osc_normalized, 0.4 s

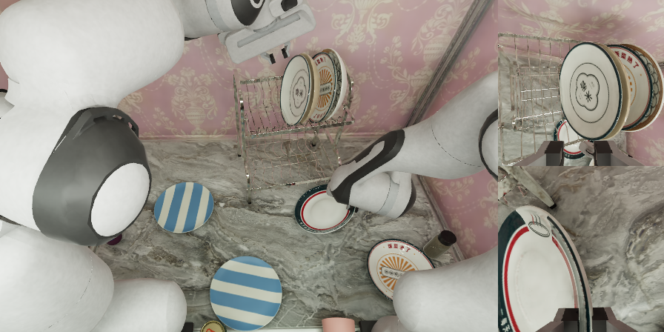R 356 -250 96, 5 13 -99, -34 -93 -14, 9. L 528 -3 502, 14 -39 -91, 7 -91 40, 22. Camera -122 68 871, 64 0 -77, 0 -100 -1

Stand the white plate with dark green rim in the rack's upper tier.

[-0.021, 0.006, 0.148, -0.055, 0.027, 0.001, 1.00, -0.169, 0.236, -0.085, 0.095, 0.035, -0.071, 0.34]
